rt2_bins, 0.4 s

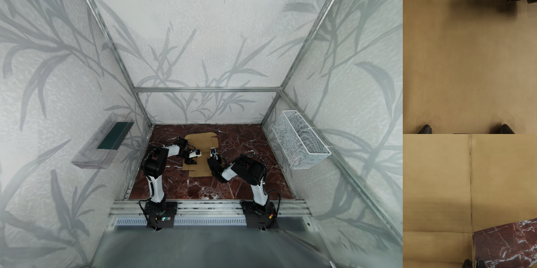R 368 -47 60, 97 -1 -24, 3 -99 15, 2. L 332 97 16, 1 -67 -74, -100 -1 0, 55. Camera -116 47 878, 64 0 -77, 0 -100 -1

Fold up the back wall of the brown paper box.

0 129 128 128 126 129 128 255 128 128 128 129 128 128 100
